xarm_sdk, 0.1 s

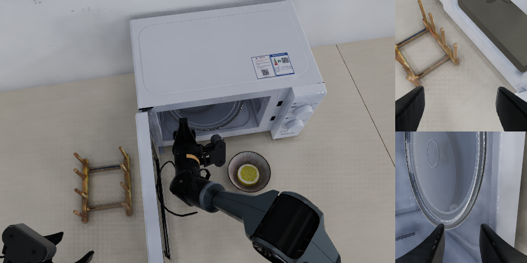R 438 -79 97, 84 -7 -54, -54 6 -84, 31. L 172 177 236, 48 -40 -78, -64 -77 0, 66. Camera 77 -49 886, 41 -7 -91, -18 -98 0
right.set_servo_cartesian([438.3, -79.1, 96.8, -122.9, 0.5, -95.2])
right.set_gripper_position(261)
left.set_servo_cartesian([172.4, 177.5, 235.7, -179.9, -39.0, -40.1])
left.set_gripper_position(566)

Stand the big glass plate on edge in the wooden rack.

right.set_servo_cartesian([444.3, -79.0, 93.0, -122.8, 0.7, -94.9])
right.set_gripper_position(269)
left.set_servo_cartesian([172.4, 177.4, 235.7, -179.9, -39.0, -40.1])
left.set_gripper_position(562)
